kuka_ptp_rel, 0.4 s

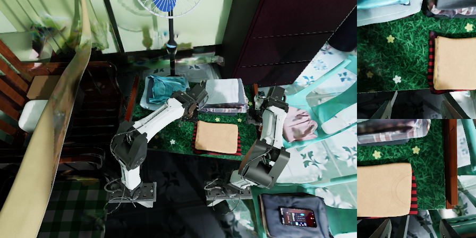R joints -28 83 67 -56 -6 -17, 288 -352 226, 31 -5 -95, -17 -99 0, 56. L joints -43 104 90 -60 -10 -33, 313 -36 230, 32 -6 -95, -17 -99 1, 56. Camera -139 17 1029, 48 -2 -88, -3 -100 0

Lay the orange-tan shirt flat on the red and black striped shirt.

R: PTP_REL {A1 -0.01, A2 -0.04, A3 0.19, A4 -0.23, A5 -0.09, A6 -0.10}
R: GRIP(56.6)
L: PTP_REL {A1 0.05, A2 0.03, A3 0.19, A4 -0.12, A5 0.01, A6 0.03}
L: GRIP(57.0)
